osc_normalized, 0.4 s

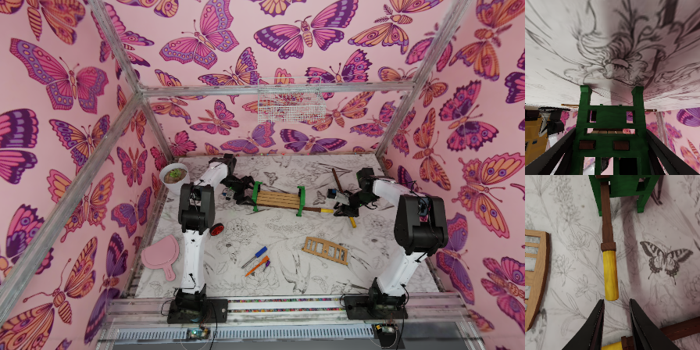R 356 -245 52, 9 49 -87, 98 -22 -2, 33. L 432 110 65, -10 -71 -70, 99 -14 0, 80. Camera -125 71 887, 64 0 -77, -2 -100 -2

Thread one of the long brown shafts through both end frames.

[0.001, -0.029, -0.002, 0.003, -0.004, 0.001, 0.87, -0.007, -0.008, -0.003, 0.007, 0.007, 0.005, 0.15]
